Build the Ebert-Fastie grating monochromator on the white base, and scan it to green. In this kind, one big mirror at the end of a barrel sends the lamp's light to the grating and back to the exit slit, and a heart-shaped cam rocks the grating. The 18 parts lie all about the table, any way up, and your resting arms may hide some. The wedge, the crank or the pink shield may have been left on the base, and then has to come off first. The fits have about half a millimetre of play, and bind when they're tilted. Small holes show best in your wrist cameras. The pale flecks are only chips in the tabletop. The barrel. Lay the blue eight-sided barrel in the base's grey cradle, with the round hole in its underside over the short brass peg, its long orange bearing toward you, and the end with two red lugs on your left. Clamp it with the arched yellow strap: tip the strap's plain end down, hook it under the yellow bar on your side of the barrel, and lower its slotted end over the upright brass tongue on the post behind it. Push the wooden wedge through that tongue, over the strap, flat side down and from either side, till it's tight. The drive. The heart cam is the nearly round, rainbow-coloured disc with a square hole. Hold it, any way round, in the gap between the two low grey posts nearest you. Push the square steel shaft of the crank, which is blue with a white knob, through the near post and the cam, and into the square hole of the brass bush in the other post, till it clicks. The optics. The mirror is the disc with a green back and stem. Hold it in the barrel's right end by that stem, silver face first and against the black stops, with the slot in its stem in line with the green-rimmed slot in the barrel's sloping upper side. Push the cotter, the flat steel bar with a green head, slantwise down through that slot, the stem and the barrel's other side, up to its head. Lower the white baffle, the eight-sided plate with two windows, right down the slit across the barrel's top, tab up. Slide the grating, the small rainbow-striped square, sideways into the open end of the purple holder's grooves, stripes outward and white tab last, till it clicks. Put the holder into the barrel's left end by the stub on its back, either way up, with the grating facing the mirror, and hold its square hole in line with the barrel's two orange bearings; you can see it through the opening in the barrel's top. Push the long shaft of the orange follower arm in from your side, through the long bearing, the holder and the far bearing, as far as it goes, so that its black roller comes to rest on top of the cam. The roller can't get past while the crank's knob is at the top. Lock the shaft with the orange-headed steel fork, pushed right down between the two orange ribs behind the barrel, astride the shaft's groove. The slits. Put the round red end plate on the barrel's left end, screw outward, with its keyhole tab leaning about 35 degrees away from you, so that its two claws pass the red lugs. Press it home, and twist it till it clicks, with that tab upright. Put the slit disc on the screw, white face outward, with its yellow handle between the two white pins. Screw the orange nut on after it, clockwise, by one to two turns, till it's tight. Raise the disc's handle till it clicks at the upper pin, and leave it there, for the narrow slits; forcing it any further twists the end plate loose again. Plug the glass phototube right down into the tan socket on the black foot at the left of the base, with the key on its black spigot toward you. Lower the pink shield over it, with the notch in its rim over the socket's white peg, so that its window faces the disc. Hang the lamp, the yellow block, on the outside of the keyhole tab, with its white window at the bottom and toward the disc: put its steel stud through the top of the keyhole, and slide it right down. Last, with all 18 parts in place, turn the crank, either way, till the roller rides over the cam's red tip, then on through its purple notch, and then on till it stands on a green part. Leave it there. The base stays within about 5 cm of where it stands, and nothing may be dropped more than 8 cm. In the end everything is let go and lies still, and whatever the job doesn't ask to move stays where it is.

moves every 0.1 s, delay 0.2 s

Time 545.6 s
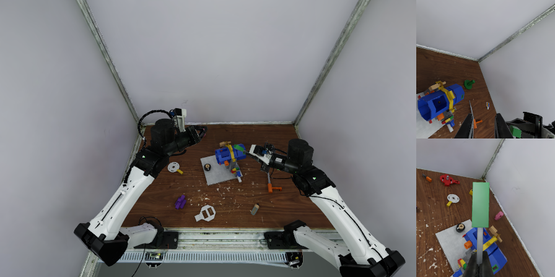C550 R538645348423530557541455579005 L497623362571524567559428464025

L528509469499520506500
L526510471499518505500
L524517472499517504500
L520522475499515504500
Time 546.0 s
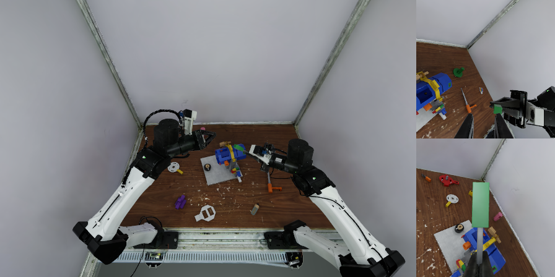C550 R538644348423530557541454579005 L506621352581526553553431452025

R499501499 L517527478499513504500
R499502499 L514525481500511503500
R499501499 L510517487501508501500
L511510495502505500500
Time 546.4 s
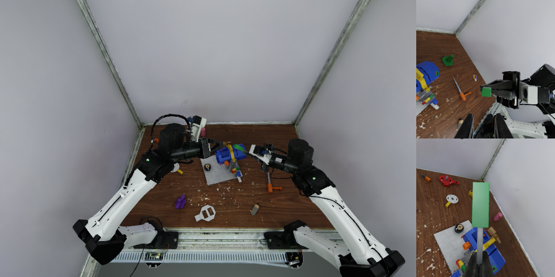C550 R538644348423529557541453579005 L511626344587528540548431445025

L512507501
L513508504
L513512507
L513515510
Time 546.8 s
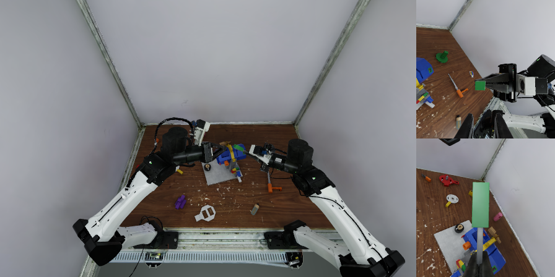C550 R538644348423529557540454579005 L514627341589527536544432441025

L512516510498499503500
L512515510498499503500
L510513509
L507510508
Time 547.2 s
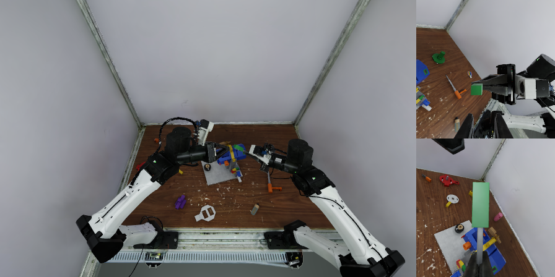C550 R538644348423529557540454579005 L517628341590527534543432440025

L504507506
L503505506
L503505505
L503506505
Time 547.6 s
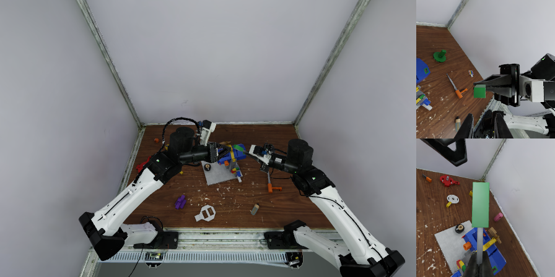C550 R538644348423529556540454579005 L518629342590528534544432441025

L503506505
L503506505
L503506505
L503506505
L503506504
L502505503
L501503502
L501502501
L501502501
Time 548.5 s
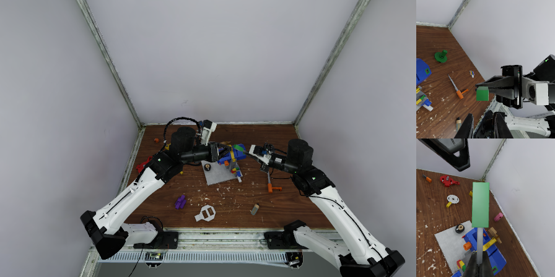C550 R538644348423529556540454579005 L519630343589529535545432441025

L501502501
L501502501
L501502501
L500502500
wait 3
L505502502500500500508
L511504504500501500508
L515505506
